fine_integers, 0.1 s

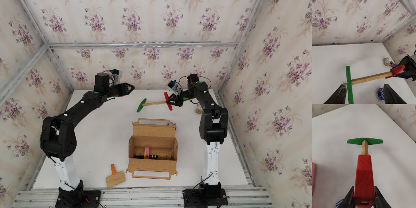R 490 -147 168, 18 79 -58, 94 -32 -15, 26. L 521 84 246, 62 -67 -40, -42 -72 55, 56. Camera -141 -57 885, 65 -1 -76, -1 -100 1
48982,-14733,16781,-19556,-12881,-8647,2566,52144,8390,24566,21443,-1833,10430,5570

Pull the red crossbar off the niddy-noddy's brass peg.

47819,-15478,18001,-17387,-12392,-8909,0,53676,8320,23435,19942,-6054,13064,5690
